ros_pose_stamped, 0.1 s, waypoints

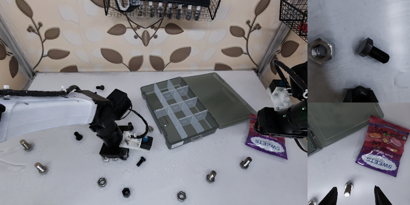R 296 -345 142, 40 -6 -91, -14 -99 0, 49. L 293 73 14, -5 -23 -97, -98 19 1, 20. Camera 10 -13 571, 68 -2 -74, -3 -100 0
right_pose: {position: {x: 0.2960, y: -0.3449, z: 0.1418}, orientation: {x: 0.976, y: -0.068, z: 0.207, w: 0.015}}
right_gripper: {position: 0.0495}
left_pose: {position: {x: 0.2930, y: 0.0732, z: 0.0143}, orientation: {x: 0.633, y: -0.765, z: 0.073, w: 0.095}}
left_gripper: {position: 0.0199}

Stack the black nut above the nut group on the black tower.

right_pose: {position: {x: 0.2962, y: -0.3452, z: 0.1418}, orientation: {x: 0.975, y: -0.068, z: 0.209, w: 0.017}}
right_gripper: {position: 0.0494}
left_pose: {position: {x: 0.2909, y: 0.0736, z: 0.0355}, orientation: {x: 0.638, y: -0.761, z: 0.070, w: 0.095}}
left_gripper: {position: 0.0082}
